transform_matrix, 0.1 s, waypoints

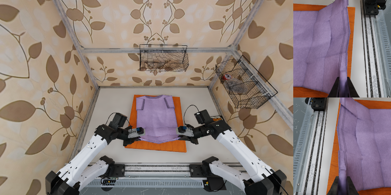R 145 -134 195, 0 70 -71, 100 1 1, 12. L 141 114 192, 5 -71 -70, -100 -5 -1, 11. Camera -124 60 913, 63 1 -78, 1 -100 -1
right matrix: -0.014 1.000 -0.002 0.145 0.709 0.012 0.705 -0.134 0.705 0.008 -0.709 0.195; gripper: 0.012
left matrix: 0.030 -0.998 0.047 0.141 -0.698 -0.054 -0.714 0.114 0.716 -0.012 -0.698 0.192; gripper: 0.011

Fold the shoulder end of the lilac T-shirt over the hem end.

right matrix: 0.020 0.998 -0.064 0.179 0.713 0.030 0.701 -0.137 0.701 -0.059 -0.711 0.248; gripper: 0.000
left matrix: 0.009 -0.999 0.033 0.175 -0.693 -0.030 -0.720 0.117 0.721 -0.016 -0.693 0.246; gripper: 0.000
